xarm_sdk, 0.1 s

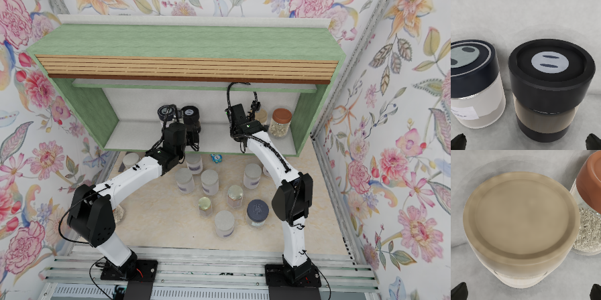R 513 -166 278, 75 -38 -54, -42 -90 5, 94. L 489 140 286, 96 7 -29, 7 -100 -1, 94. Camera -116 -58 891, 63 2 -78, 3 -100 0
right.set_servo_cartesian([513.1, -165.8, 278.4, 175.0, -56.9, -20.8])
right.set_gripper_position(841)
left.set_servo_cartesian([489.4, 140.3, 286.1, -177.5, -73.4, 1.8])
left.set_gripper_position(846)

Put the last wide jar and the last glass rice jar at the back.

right.set_servo_cartesian([477.2, -165.0, 286.5, 178.6, -57.8, -19.5])
right.set_gripper_position(850)
left.set_servo_cartesian([455.4, 166.0, 268.8, -179.4, -69.4, 5.3])
left.set_gripper_position(850)
